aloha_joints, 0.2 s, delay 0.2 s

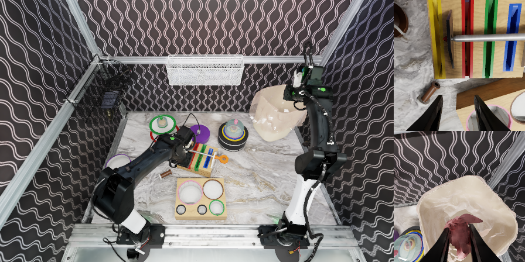R joints -7 121 140 -58 -1 2, 546 -377 327, 78 -9 -62, -15 -99 -5, 28. L joints -32 90 72 -56 -3 -13, 290 132 123, 25 -9 -97, -31 -95 0, 47. Camera -130 56 870, 63 1 -77, 1 -100 -1
[-0.551, 1.578, 1.258, -0.981, -0.045, -0.232, 0.51, -0.124, 2.104, 2.449, -1.019, -0.025, 0.033, 0.30]

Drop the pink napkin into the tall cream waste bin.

[-0.551, 1.578, 1.258, -0.981, -0.045, -0.232, 0.52, -0.138, 2.112, 2.359, -0.789, -0.004, 0.001, 0.27]
